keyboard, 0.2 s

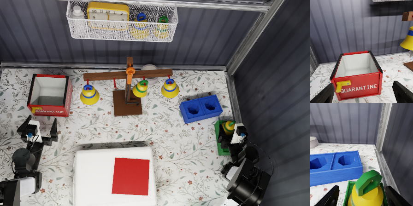R 464 1110 427, -8 16 98, 100 -2 9, 73. L -314 1047 396, 8 0 100, 99 7 -8, 92. Camera 1205, 11 90 43, 99 -12 0

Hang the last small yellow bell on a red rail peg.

R> a1 x1
